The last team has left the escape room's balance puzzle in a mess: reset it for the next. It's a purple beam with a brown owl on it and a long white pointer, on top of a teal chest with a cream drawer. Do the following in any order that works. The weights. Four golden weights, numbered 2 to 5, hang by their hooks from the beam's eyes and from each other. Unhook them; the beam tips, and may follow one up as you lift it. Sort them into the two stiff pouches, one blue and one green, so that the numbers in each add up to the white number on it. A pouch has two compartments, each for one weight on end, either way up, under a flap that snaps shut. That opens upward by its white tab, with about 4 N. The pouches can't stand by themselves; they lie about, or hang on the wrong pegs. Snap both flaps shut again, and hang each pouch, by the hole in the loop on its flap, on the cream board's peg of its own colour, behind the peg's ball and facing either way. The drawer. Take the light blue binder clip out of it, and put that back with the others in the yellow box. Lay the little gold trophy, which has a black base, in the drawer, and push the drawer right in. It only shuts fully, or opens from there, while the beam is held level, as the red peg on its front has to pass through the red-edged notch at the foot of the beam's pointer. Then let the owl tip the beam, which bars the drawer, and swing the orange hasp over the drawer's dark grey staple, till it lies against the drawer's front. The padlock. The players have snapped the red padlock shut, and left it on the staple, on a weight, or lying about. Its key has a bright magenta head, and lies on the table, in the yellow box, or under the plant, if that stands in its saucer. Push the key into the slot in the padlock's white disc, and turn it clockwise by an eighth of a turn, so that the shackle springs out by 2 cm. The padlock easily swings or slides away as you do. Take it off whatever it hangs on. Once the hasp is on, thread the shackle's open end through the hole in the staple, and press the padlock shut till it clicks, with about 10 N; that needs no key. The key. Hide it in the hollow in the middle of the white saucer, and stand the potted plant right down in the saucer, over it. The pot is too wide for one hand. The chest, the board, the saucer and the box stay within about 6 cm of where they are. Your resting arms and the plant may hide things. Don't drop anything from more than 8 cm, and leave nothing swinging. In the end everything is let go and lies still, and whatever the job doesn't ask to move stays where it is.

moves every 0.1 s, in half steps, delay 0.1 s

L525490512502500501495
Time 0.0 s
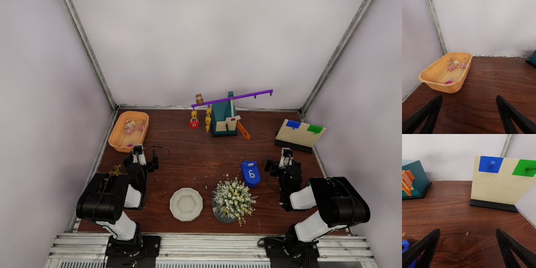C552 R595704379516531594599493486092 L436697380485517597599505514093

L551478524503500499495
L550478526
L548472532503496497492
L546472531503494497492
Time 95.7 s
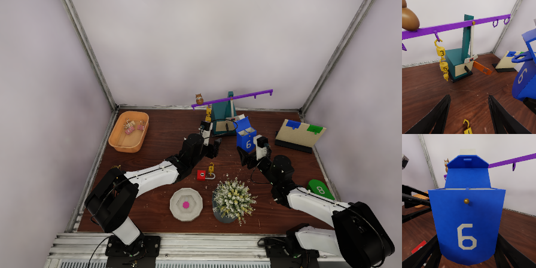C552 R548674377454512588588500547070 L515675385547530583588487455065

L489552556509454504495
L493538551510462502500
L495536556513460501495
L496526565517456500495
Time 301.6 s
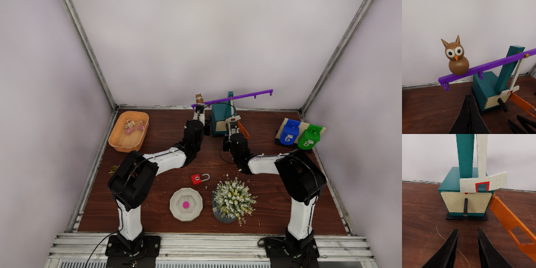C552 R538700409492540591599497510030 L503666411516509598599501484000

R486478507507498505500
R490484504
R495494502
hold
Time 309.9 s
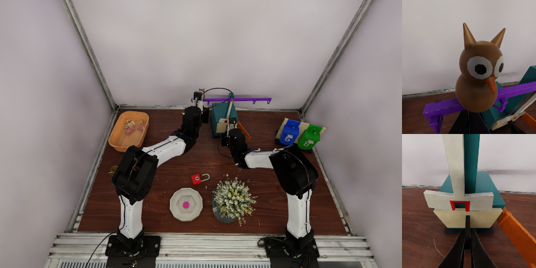C552 R536701417491538592600501510007 L501659423515508598599500485000

R498492473492502499500
R498494473492502499500
R498494473492502499500
R498494473492502499500
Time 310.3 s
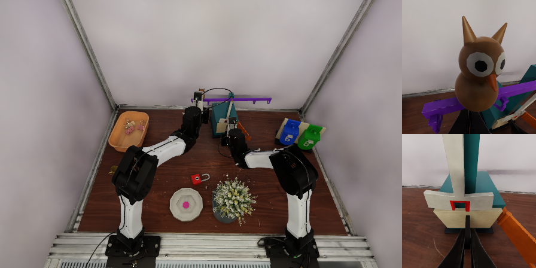C552 R536701417491538592600501510007 L501659423515509598599500485000

R498494473492502499500 L500502500
R498494473492502499500 L500504500
R498494473492502499500 L500508500
R498494473492502499500 L500510500
R498494473492502499500 L500506500
R498494473492502499500
R498494473492502499500 L500494500
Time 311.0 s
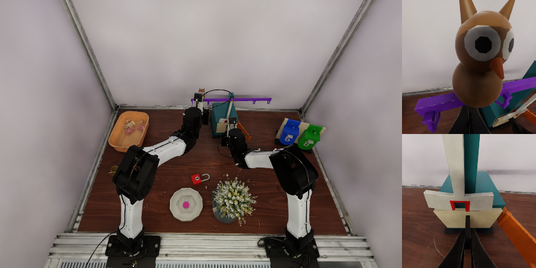C552 R536701417491538592600501510007 L501662423515510598599501485000

R498494473492502499500 L500492500
R498494473492502499500 L500492500
R498494473492502499500 L500494500
R498494473492502499500
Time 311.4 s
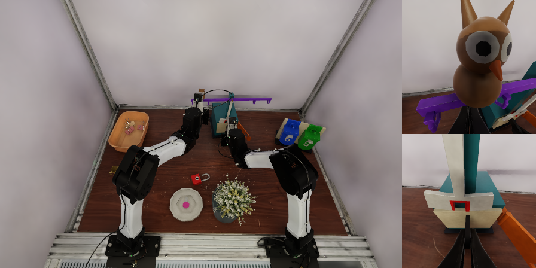C552 R536701417491538592600501510007 L501661423515509598599500485000

R498494473492502499500
R498494473492502499500
R498494473492502499500
R498494473492502499500 L498506499
R498494473492502499500 L498512499
R498494473492502499500 L500510500
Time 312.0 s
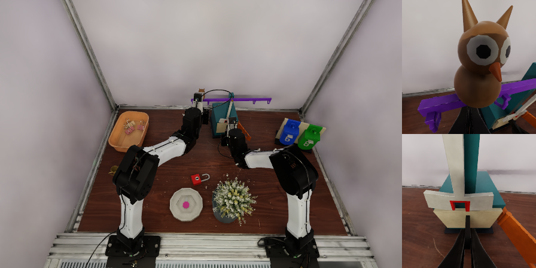C552 R536701417491538592600501510007 L501661423515508598599500485000

R498494473492502499500 L500506500
R498494473492502499500
R498494473492502499500
R498494473492502499500
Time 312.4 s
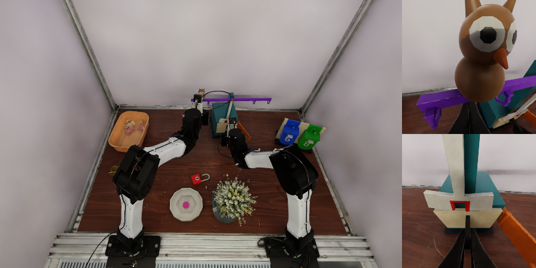C552 R536701417491538592600501510007 L501662423515508598599500485000

R498494473492502499500
R498494473492502499500
R500494474492502499500
R498494473492502499500 L501496498
R498494473492502499500 L502492494
R497492475492502499500 L503488493
R497492475492502499500 L504482489
R498494482494502500500 L505478487
R499496487496502499500 L504476484
R497496490498502499500 L501472486
R497496497500502500500 L501470486
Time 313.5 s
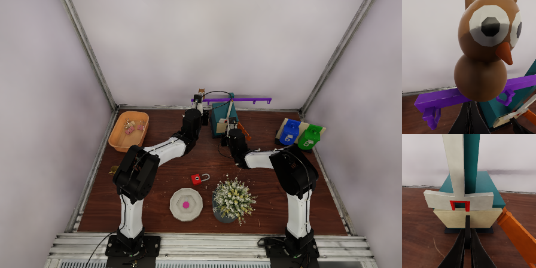C552 R536701417491539592600501510007 L501663422515509598599501485000

R497498501502500501500 L501468487
R498498506 L499466487
R496498505 L499464487
R496496505 L499464487
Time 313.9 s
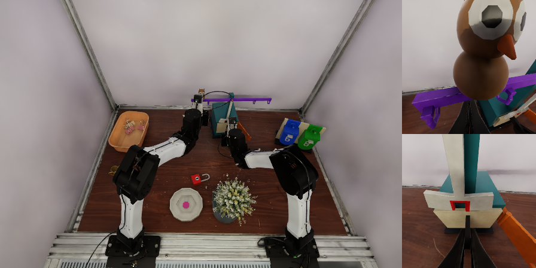C552 R536701417491539592600501510007 L501663422515510598599501485000

R496498505 L500466489
R496498505 L503478493
R496498505 L506494496
R496498505 L505504498
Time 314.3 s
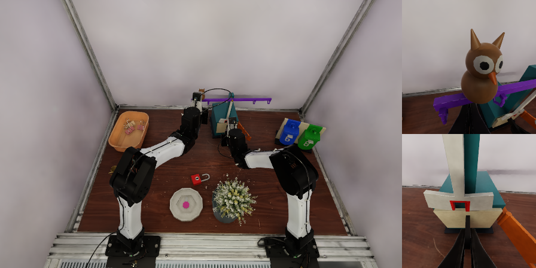C552 R536701417491539592600501510007 L500658421515508599599500485000

R496498505 L502502501
R498498506 L501502503
R496498505 L501500503
R497498503
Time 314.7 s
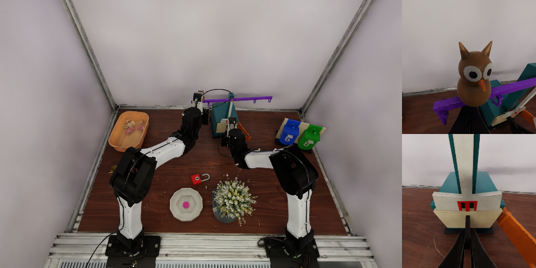C552 R536701417491538592600500510007 L501659421515509598599501485000

R497496503
R497498503
R497498503
R497498501
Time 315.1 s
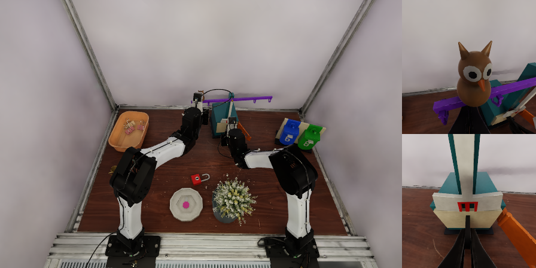C552 R536701417491538592600500510007 L501659421515509598599501485000

hold
hold
hold
hold
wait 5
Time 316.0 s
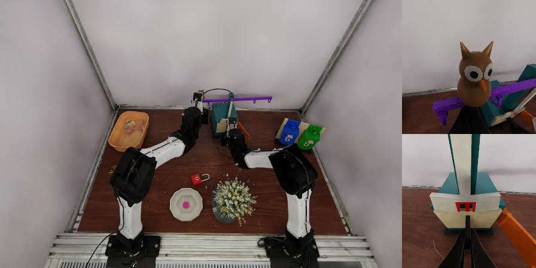C552 R536701417491538592600500510007 L501658421515509598599500485000

hold
R497496501 L500506500
R497496501 L500506500
R499498493 L500506500
R500498485498500499500 L500504500
R500498478 L500504500
R500498474496500500500
R501498470
R501498464492500499500
R503498460492500499500
R503498460490500498500
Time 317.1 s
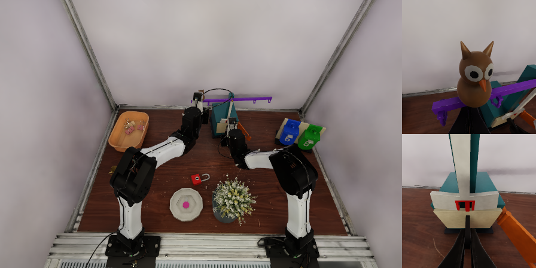C552 R536701417491538592600500510007 L501658421515508599599500485000

R501498464490500498500
R502498468492500499500
R501498470492500499500
R500498472492500499500
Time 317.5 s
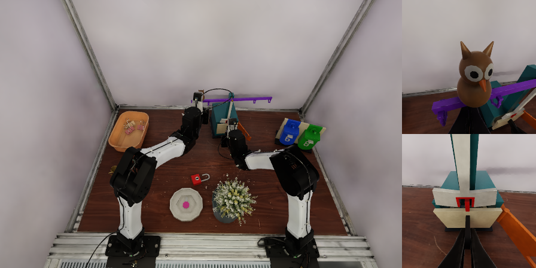C552 R536701415491538592600500509007 L501658421515508599599500485000

R500498472492500499500
R500498472492500499500
R501498477494500500500
R499498487
R498498495
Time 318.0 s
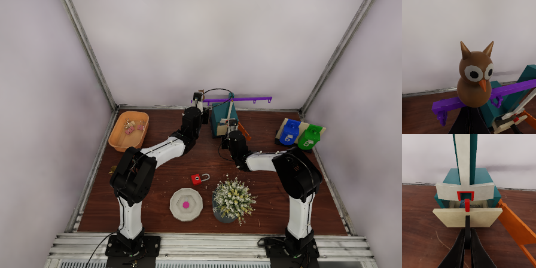C552 R536701412492541591600500509007 L501658421515508599599500485000

hold
hold
hold
R501498477496498500500 L502516501
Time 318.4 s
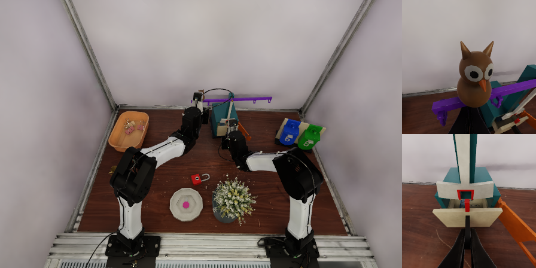C552 R536701412492542590600500509007 L501658421515508599599500485000

R504498452489498500500 L504528500
R506500431484498498500 L504536500
R506500425481498499500 L505538498
R505500427482500497500 L506534481
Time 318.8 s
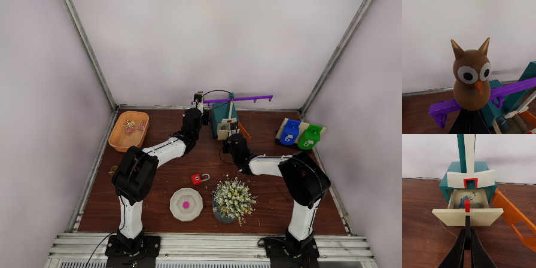C552 R537701402492548587600500509007 L501662422515509598599501485000

R507498429482500497500 L506528468
R505498455488500497500 L504518469
R504498469490500498500 L502502462
R503498482 L497484458506500496500
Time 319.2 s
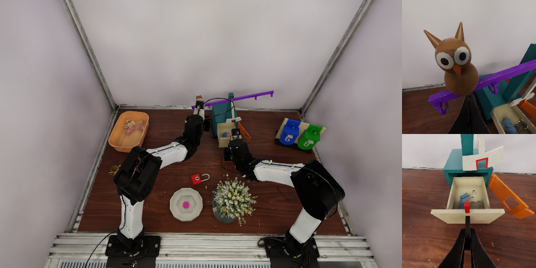C552 R538701392492555583600500509007 L503668418516511598599502484000

R502498484496498499500 L498478452506500496500
R501496486496498499500 L497468454507500494500
R502496490 L496462462507498494500
R501496492 L494468467507498494500
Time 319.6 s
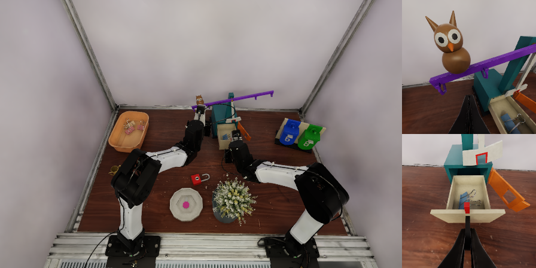C552 R538701389492558581600500509007 L504670413516512598599502483000

R500496494498498499500 L493474469506498496500
R501496492 L493480475504498495500
R502498490496498499500 L494478483504498495500
R501496487 L493476486504498495500
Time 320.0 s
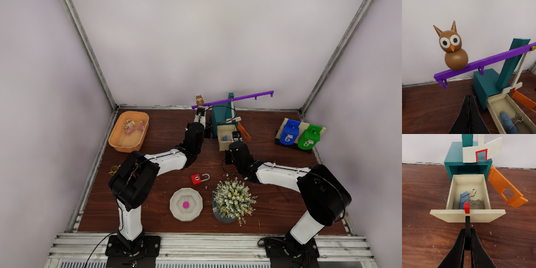C552 R539701387492559580600500509007 L504669410516511598599502484000

R501496492 L492476488504498495500
R501496496 L494476489504500495500
R501496496 L494476489504500495500
R501496496 L496478490504500495500
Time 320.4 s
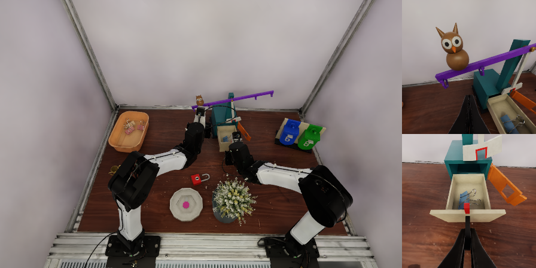C552 R539701386492560580600500509007 L504668410516511598599502484000

R501496496 L499488493
R501496496
R501496496 L500506500
R501496496 L500506500
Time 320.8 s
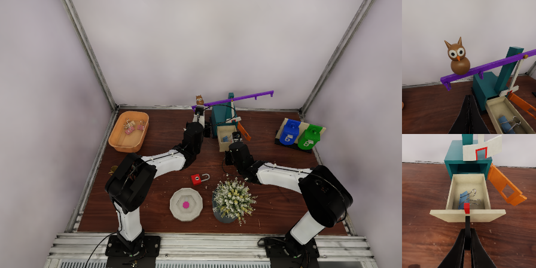C552 R539701386492560580600500509007 L503665408516508598599500484000

R501496496 L500504500
R501496496
R501496496
R501496496
R501496498
R501496496500498500523 L513510501497510507514
R501496496500498500523 L527516498497522514506
R506476490499500497514 L540526497494534521500
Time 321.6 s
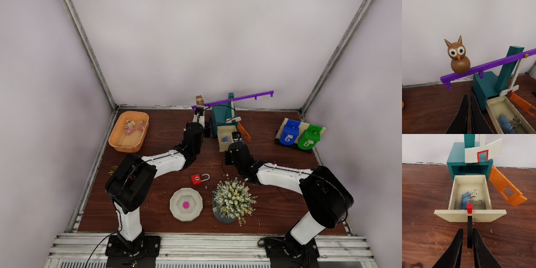C552 R537699386490558581599502511022 L504665408517509598599500483007

R519470484494504493500 L549534496491542527500
R540466481499502493500 L555540496489548532506
R555458485508502497500 L557542497489548532506
R581484498518502498500 L553538502489546532507
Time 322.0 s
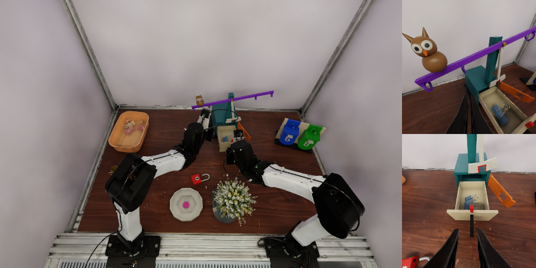C552 R538688382487554583599505512029 L511669406536515592592511462007

R597520504521500496500 L551538503490544530500
R587534513519498495500 L542540504490538526500
R545516516517496496500 L542544502489540528500
R512490518513494499500 L545548501488544530500
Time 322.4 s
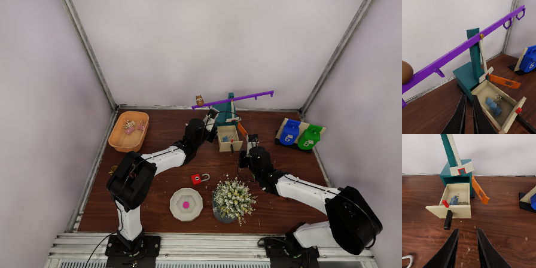C552 R552693381489549586599504510029 L517671405549521585583518447011

R498484516512494498500 L549548500490548530506
R504496512506496496500 L551550497489550532506
R507506509 L552554495487550532506
R510512506499500493500 L550556492487550533500
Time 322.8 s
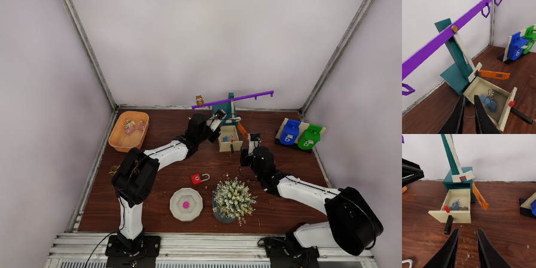C552 R552689383486543589599505513029 L526675405563532570565527429018

R509514504498500495500 L549556491487550533505
R507516503496502494500 L544558487487550533500
R506516502 L528552490488538525500
R502514501 L522552487486534525500
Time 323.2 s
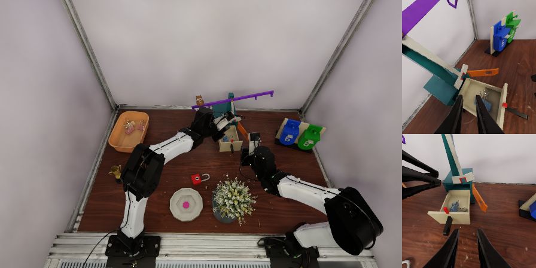C552 R552689383486543589599504514029 L533679405571542557547532418022

R502510501 L520548487487532523500
R502504501 L523542492487532521500
L514540491489526517500
L511540489490524515506
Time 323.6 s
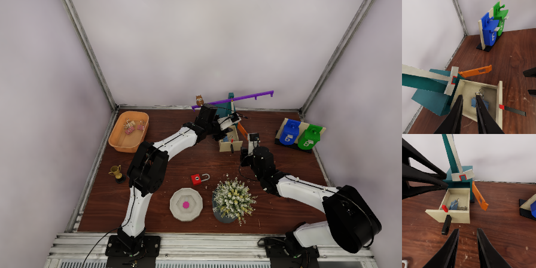C552 R552691383486544589599503514029 L537681404574550546533533412022

L511540489489522513506
L514536491490522513500
L514534491490522513500
L514534491489522513500
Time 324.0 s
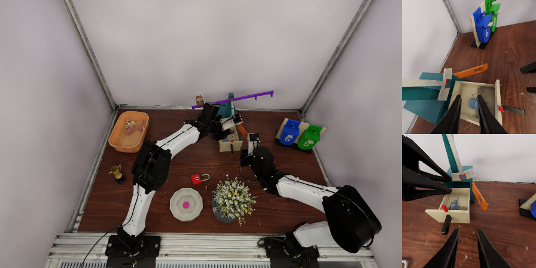C552 R552691383486545588599503514029 L538684404574555539524533409028

L508532490490518509500
L504532491491512507500
L500530489490510504500
L501526492492508503500
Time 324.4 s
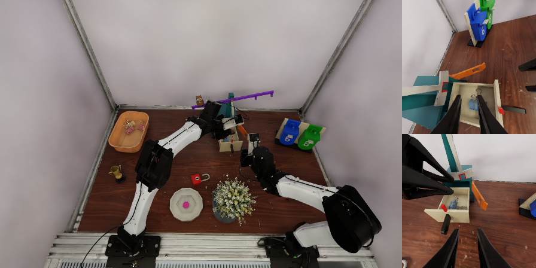C552 R552691383487545588599503513029 L540685403574558535518533407028

L500524496492506503500
L501522496493506501500
L501520496493506501500
L501512496
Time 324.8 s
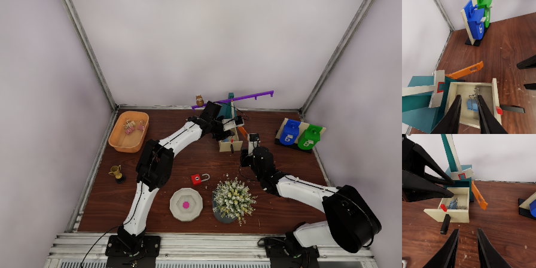C552 R553691383487545588599502513029 L540687403574559532516531406028

hold
L500494500
L499494502
L499496504
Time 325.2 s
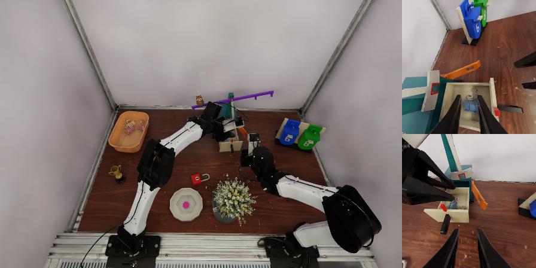C552 R553691383487545588599502513029 L540688402574560529513529405028

L499496504
L499498504
hold
hold
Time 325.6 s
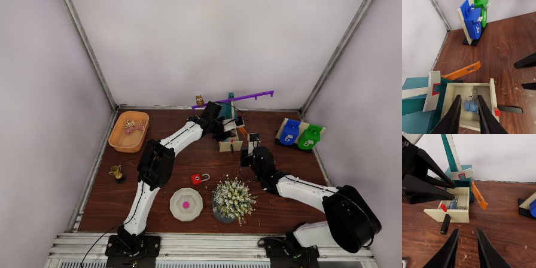C552 R553691383487545588599502513029 L540688402575560529513530405028

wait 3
L497518507502498505500
L499532513503498510500
L500532511503498510500
L499536513502498512500
L497534507502498512500
L499528508502498512500
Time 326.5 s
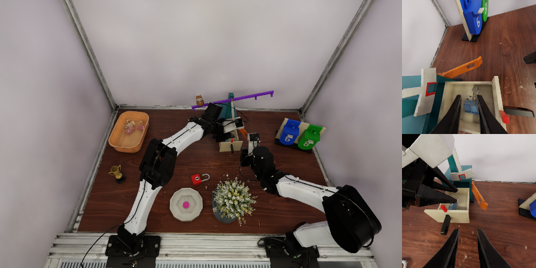C552 R552691383487545588599503513029 L540692404573562530513530406028

L500524506503498510500
L500522504501498509500
L502522501501500509500
L502522501498500510500
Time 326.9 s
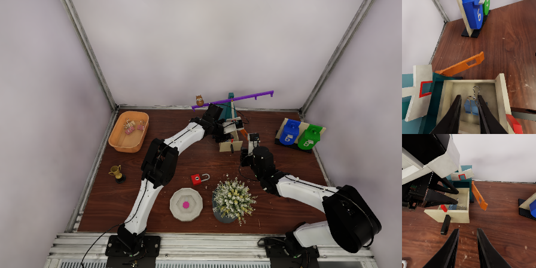C552 R552691383487545588599503513029 L540696405570564530512531406028

L502524501498500510500
L501524498498500510500
L500522496499500508500
L500516496500500506500
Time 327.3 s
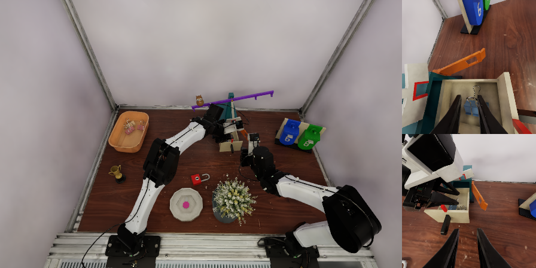C552 R552691383487545588599503513029 L540698405568567529511531405028

L501510496
L501508496
L501510496
L501510496
L501508496
